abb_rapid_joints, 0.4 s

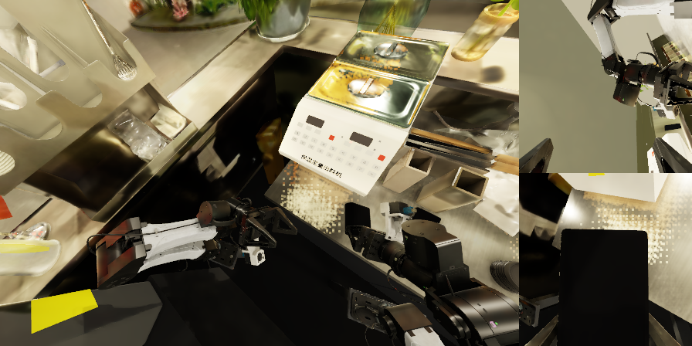R joints 31 48 48 -52 -9 34, 190 -165 193, 44 45 -78, 11 -89 -45, 70. L joints -41 68 17 85 56 95, 105 33 314, -20 -93 31, 50 -37 -78, 94. Camera 62 4 734, 39 28 -88, 31 -94 -16
T_ROB_R: MoveAbsJ [30.8,48.5,47.6,-51.6,-9.0,34.0], vmax, fine, tool0;
T_ROB_R: g_MoveTo 70.0;
T_ROB_L: MoveAbsJ [-40.9,68.2,16.7,85.4,56.4,95.3], vmax, fine, tool0;
T_ROB_L: g_MoveTo 93.9;

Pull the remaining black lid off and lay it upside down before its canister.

T_ROB_R: MoveAbsJ [24.3,56.4,44.5,-45.1,-2.5,29.9], vmax, fine, tool0;
T_ROB_R: g_MoveTo 29.0;
T_ROB_L: MoveAbsJ [-41.0,68.7,16.7,85.6,56.4,95.4], vmax, fine, tool0;
T_ROB_L: g_MoveTo 94.4;
